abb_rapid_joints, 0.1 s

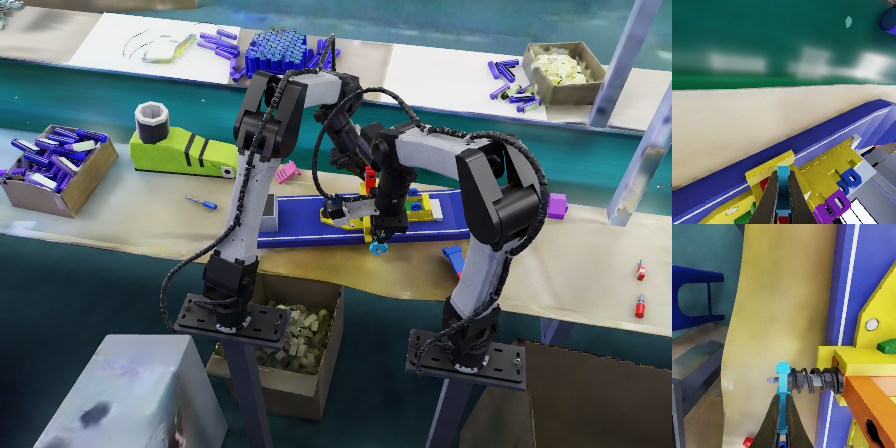R joints 41 88 61 -61 -6 -63, 191 -34 79, -4 10 -99, 97 23 -2, 6. L joints -16 127 99 -62 32 -26, 384 20 50, -14 -52 -85, 21 -85 48, 9. Camera -579 -89 970, 66 12 -74, 19 -98 0
T_ROB_R: MoveAbsJ [40.6,88.5,61.0,-60.8,-6.0,-62.6], vmax, fine, tool0;
T_ROB_R: g_MoveTo 6.1;
T_ROB_L: MoveAbsJ [-15.5,126.6,99.1,-62.1,32.4,-25.9], vmax, fine, tool0;
T_ROB_L: g_MoveTo 8.8;

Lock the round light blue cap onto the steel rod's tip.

T_ROB_R: MoveAbsJ [33.8,84.2,56.5,-50.4,-13.6,-69.6], vmax, fine, tool0;
T_ROB_R: g_MoveTo 0.0;
T_ROB_L: MoveAbsJ [-15.1,125.2,95.3,-60.9,35.8,-25.3], vmax, fine, tool0;
T_ROB_L: g_MoveTo 0.0;
